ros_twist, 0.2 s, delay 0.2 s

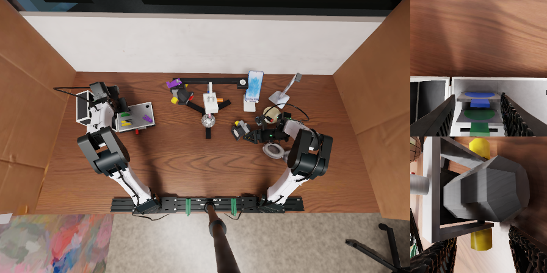R 334 -206 38, 13 78 -62, 36 -62 -70, 53. L 481 455 82, 49 12 -86, 23 -97 0, 48. Camera 26 39 902, 33 -2 -94, 0 -100 2

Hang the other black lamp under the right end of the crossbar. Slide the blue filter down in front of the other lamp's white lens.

right_twist: {linear: {x: 0.001, y: -0.001, z: 0.002}, angular: {x: 0.00, y: 0.00, z: 0.00}}
right_gripper: {position: 0.054}
left_twist: {linear: {x: 0.000, y: 0.002, z: 0.001}, angular: {x: 0.00, y: 0.00, z: 0.00}}
left_gripper: {position: 0.048}
